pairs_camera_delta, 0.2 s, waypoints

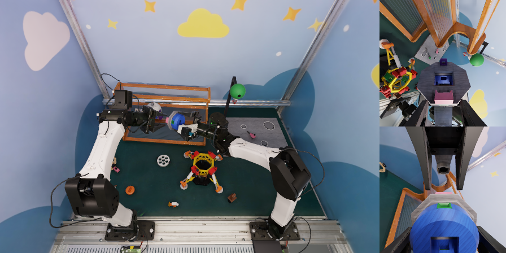R -48 -21 786, -91 -31 27, 23 -93 -27, 75. L -113 -28 754, 75 0 66, 23 -94 -25, 42. Camera 882, 2 -64 -77

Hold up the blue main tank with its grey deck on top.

R: position x=+1 y=+0 z=+0 rotation rx=-0.3 ry=-0.1 rz=+0.0 grip=-15 | L: position x=+0 y=+0 z=+2 rotation rx=+0.4 ry=-0.6 rz=-0.7 grip=+1
